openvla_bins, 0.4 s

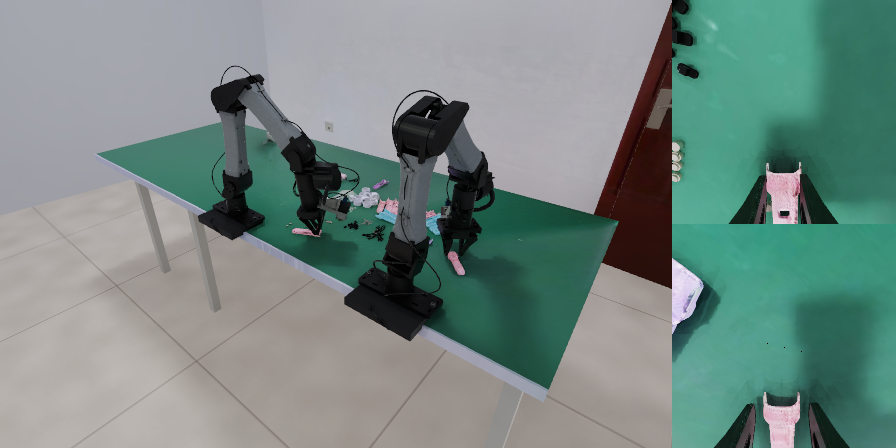R 321 76 1056, 0 87 49, 100 -2 5, 39. L -57 16 1166, 16 85 51, -21 53 -82, 24. Camera 618, -1 -86 -50

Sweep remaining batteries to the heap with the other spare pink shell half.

128 128 128 128 128 128 105 127 125 132 126 174 156 37
